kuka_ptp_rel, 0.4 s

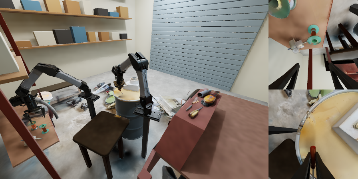R joints 65 105 70 -35 6 15, 180 60 58, 23 25 -94, 76 -65 1, 14. L joints 142 136 95 -56 -29 75, -368 481 -31, -21 -46 -86, 90 -43 2, 80. Camera -638 -481 592, 79 36 -49, 42 -91 0

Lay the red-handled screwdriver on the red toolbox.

R: PTP_REL {A1 -0.02, A2 -0.18, A3 -0.10, A4 0.05, A5 0.01, A6 -0.01}
R: GRIP(0.0)
L: GRIP(80.7)
